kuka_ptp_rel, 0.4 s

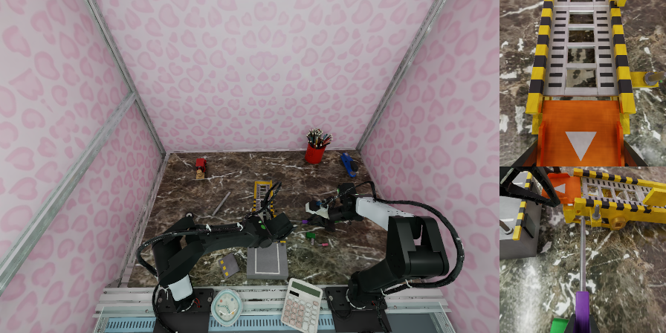R joints -1 89 47 -41 -48 -81, 260 -179 78, 8 75 -66, 99 -12 -2, 11. L joints -63 98 61 -34 -28 -54, 236 15 72, 55 -4 -84, -7 -100 0, 65. Camera -122 59 876, 65 1 -76, -1 -100 -2

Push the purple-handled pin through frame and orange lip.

R: PTP_REL {A1 2.05, A2 1.45, A3 -0.77, A4 3.21, A5 -0.03, A6 1.22}
R: GRIP(0.0)
L: GRIP(52.0)
